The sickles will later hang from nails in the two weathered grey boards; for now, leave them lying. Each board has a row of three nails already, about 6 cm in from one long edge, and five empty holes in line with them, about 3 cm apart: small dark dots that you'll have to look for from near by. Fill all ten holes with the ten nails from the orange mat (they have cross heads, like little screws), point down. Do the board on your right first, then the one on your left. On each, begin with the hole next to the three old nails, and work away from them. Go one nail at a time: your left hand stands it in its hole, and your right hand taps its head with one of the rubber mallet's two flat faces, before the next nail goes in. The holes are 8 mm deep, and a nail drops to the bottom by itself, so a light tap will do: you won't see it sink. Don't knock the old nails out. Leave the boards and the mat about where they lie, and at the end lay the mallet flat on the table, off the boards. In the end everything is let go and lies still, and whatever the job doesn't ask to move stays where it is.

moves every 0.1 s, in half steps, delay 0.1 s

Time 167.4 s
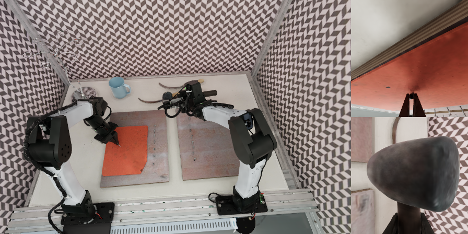C556 R500681400458559569489421561024 L427701349531594484558495581004

L554412573582566497497
L556428575586568499497
L554440573586568503497
L556446575588568505497
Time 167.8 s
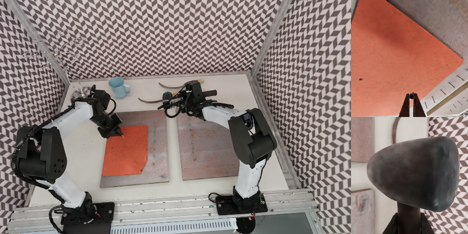C556 R500681400458559569489421561024 L434693356531595507580470552004

L558440581592568505497
L559434589596568507497
L561428592600566508497
L565424594604564510497
